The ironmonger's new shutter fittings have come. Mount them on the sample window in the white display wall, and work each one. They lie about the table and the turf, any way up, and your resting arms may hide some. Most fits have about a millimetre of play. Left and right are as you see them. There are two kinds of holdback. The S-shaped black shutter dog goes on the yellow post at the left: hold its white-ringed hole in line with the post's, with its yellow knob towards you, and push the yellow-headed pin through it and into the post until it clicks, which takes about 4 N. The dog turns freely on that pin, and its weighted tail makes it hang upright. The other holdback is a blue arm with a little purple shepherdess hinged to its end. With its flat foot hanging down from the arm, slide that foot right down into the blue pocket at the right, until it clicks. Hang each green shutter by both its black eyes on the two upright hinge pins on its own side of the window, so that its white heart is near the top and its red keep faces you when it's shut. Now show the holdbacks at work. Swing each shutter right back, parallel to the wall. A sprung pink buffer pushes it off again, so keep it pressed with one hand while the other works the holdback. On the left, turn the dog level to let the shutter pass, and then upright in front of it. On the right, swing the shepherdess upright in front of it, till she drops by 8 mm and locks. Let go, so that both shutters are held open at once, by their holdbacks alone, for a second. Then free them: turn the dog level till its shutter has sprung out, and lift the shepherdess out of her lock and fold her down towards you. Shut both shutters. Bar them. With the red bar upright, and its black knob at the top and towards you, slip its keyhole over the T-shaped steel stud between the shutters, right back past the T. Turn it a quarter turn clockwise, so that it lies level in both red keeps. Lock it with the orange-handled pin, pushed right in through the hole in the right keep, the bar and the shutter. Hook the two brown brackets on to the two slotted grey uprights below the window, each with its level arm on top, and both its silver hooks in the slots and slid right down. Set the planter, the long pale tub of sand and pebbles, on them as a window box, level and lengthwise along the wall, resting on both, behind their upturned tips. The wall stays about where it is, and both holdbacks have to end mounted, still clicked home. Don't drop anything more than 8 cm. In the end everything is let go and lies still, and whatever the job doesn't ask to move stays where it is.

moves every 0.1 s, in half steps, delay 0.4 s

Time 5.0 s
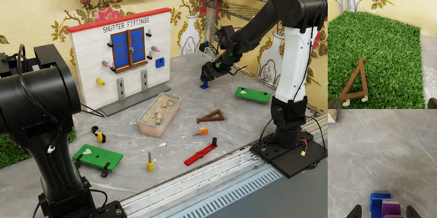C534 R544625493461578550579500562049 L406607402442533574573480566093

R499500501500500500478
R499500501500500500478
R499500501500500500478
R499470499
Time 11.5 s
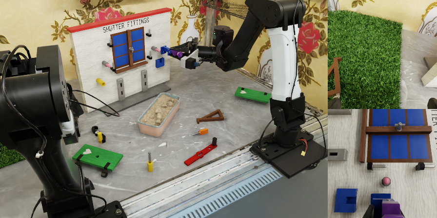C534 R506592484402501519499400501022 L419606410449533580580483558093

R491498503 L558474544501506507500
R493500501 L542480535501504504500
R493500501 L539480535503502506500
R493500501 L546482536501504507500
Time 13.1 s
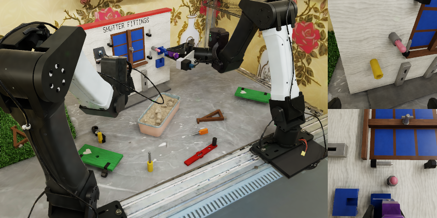C534 R504595487402500520500400500022 L457596434469526591593489535093

L574478551510518510500
L563478540508516509500
L563480540510520507500
L566482540511522509500
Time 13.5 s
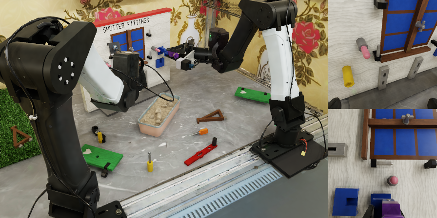C534 R504595487402500521500400500022 L468594440476523594596492527093

L575484544511526509500
L571486537510524507500
L562486530511522506500
L552486525511520506500
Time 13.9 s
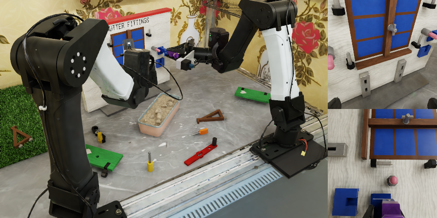C534 R504595487402500521500400500022 L476593445482521596598494519093

L546490522510520504500
L541492519510518504500
L536488518510516504500
L535488516508514503500
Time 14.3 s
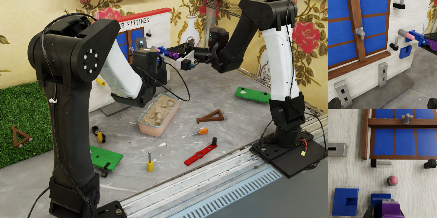C534 R504595487402500521500400500022 L485593450492518598600497509093

L534488515508514503500
L532488513510512502500
L532492513508512503500
L527492513507510502500
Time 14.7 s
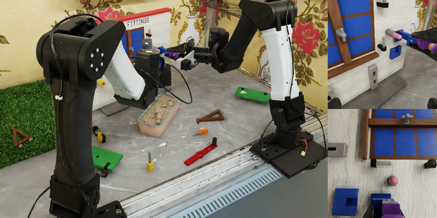C534 R504595487402500521500400500022 L490594452499516599600499501093

L521488510507508502500
L515486507507506502500
L513488507507504502500
L513490507506504500500
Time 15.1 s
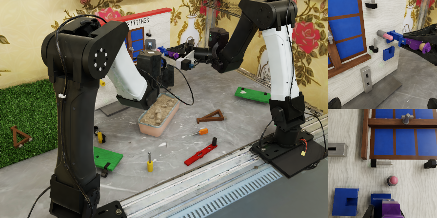C534 R504595487402500521500400500022 L493595453503515599600500497093

L513490507506504500500
L511490506504504502500
L511492506
L511492506
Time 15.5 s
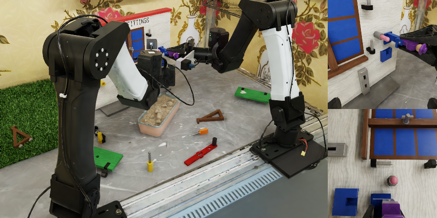C534 R504595487402500521500400500022 L493594453504514599600500496093

L511492506
L511492506
L511492506
L510494507
L507496504
L504498502
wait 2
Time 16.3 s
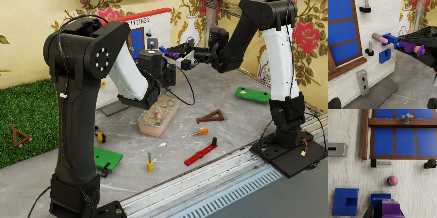C534 R504595487402500521500400500022 L494594454505513599600500495093

R499504501
R496510504
R494514506
R493514504
R496508501
hold
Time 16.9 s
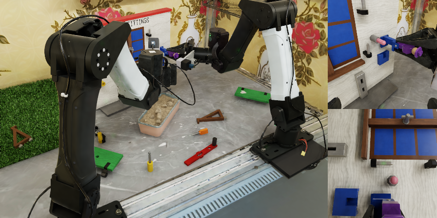C534 R504595487402500521500400500022 L495593454505512599600501494093

hold
hold
hold
hold
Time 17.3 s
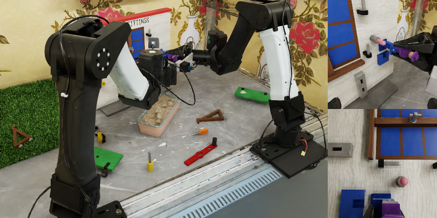C534 R503597488402501520499400501022 L495593454506512599600500494093

hold
hold
hold
R501506501
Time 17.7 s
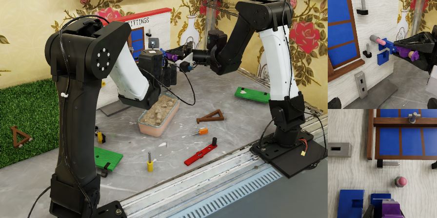C534 R503597488402500520500400500022 L495593454506512599600501494093

R501512501
R501516501
R501510501
R501504501
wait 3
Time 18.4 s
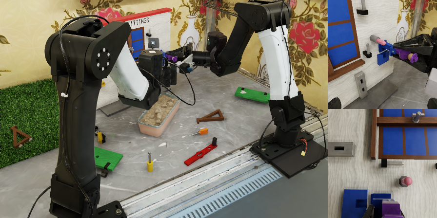C534 R503599488402501521499400501022 L495593454506512599600501494093

hold
hold
R503506500
R503512500
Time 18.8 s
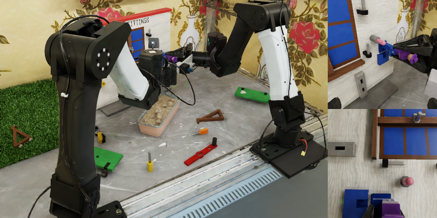C534 R503599488402500521500400500022 L495593454506512599600501494093

R503516500
R501514499
R501512499
R501506499
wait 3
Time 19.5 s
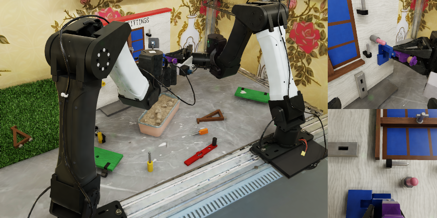C534 R503601488402500520500400499022 L495593454506512599600501494093

hold
R501506501
R501510501
R501516501
R501520501
R503526500
R501530499
R500530500493502498490
